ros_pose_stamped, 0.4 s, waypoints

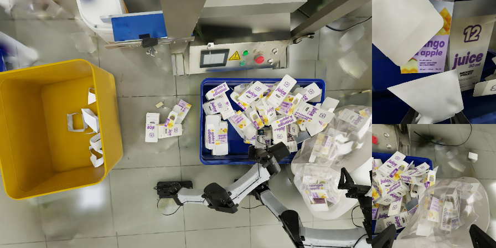R 218 -459 415, 75 -18 -64, -6 -98 20, 95. L 231 -207 102, -4 -21 -98, -3 -98 22, 39. Camera 476 221 1063, -11 -6 -99, 0 -100 6
right_pose: {position: {x: 0.2179, y: -0.4592, z: 0.4152}, orientation: {x: 0.905, y: 0.013, z: 0.412, w: 0.103}}
right_gripper: {position: 0.0946}
left_pose: {position: {x: 0.2311, y: -0.2071, z: 0.1021}, orientation: {x: 0.994, y: -0.016, z: -0.016, w: 0.108}}
left_gripper: {position: 0.0388}

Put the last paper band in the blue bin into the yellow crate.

right_pose: {position: {x: 0.2181, y: -0.4590, z: 0.4151}, orientation: {x: 0.905, y: 0.013, z: 0.412, w: 0.103}}
left_pose: {position: {x: 0.2355, y: -0.1868, z: 0.2577}, orientation: {x: 0.968, y: -0.119, z: 0.119, w: 0.186}}
left_gripper: {position: 0.0356}
